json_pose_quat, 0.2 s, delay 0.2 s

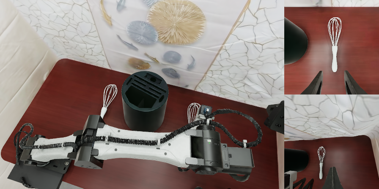R 249 -329 285, 69 17 -71, -1 -97 -24, 0. L 175 -174 132, 54 -2 -84, -2 -100 1, 39. Camera -28 -64 717, 46 13 -88, 27 -96 0
{"right": {"position": [0.249, -0.329, 0.285], "rotation": [0.111, -0.922, 0.049, -0.367], "gripper": 0.000}, "left": {"position": [0.175, -0.174, 0.132], "rotation": [0.007, 0.959, -0.007, 0.284], "gripper": 0.039}}

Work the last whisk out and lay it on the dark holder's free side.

{"right": {"position": [0.244, -0.322, 0.284], "rotation": [0.126, -0.923, 0.040, -0.361]}, "left": {"position": [0.179, -0.170, 0.133], "rotation": [-0.005, 0.955, -0.006, 0.297]}}
